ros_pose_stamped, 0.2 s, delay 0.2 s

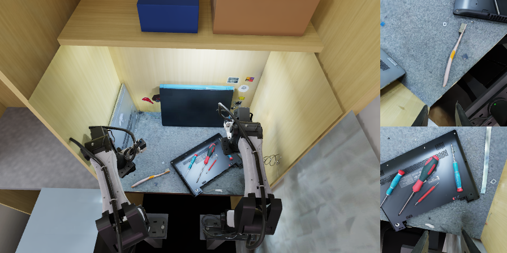R 273 -176 190, 26 5 -96, 21 -98 0, 35. L 194 224 172, 21 -22 -95, -72 -69 0, 29. Camera -146 -5 973, 56 -1 -83, 2 -100 2
right_pose: {position: {x: 0.2734, y: -0.1760, z: 0.1897}, orientation: {x: -0.986, y: -0.102, z: -0.133, w: 0.014}}
right_gripper: {position: 0.0355}
left_pose: {position: {x: 0.1939, y: 0.2236, z: 0.1721}, orientation: {x: 0.908, y: -0.388, z: 0.144, w: 0.062}}
left_gripper: {position: 0.0293}

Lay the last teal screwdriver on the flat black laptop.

finished: true
